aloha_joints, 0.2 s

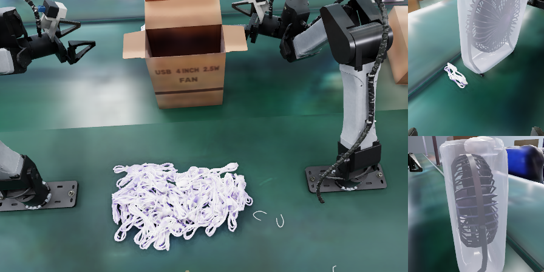R joints 15 128 64 64 -53 1, 467 -137 130, 37 93 -1, 93 -37 -3, 93. L joints 2 97 48 20 55 25, 411 279 149, 53 -80 -28, -83 -55 1, 85. Camera -235 -30 809, 43 -1 -90, -6 -100 -2
[0.041, 1.697, 0.831, 0.353, 0.963, 0.429, 0.91, 0.257, 2.242, 1.117, 1.111, -0.930, 0.018, 1.00]

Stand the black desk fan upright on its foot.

done
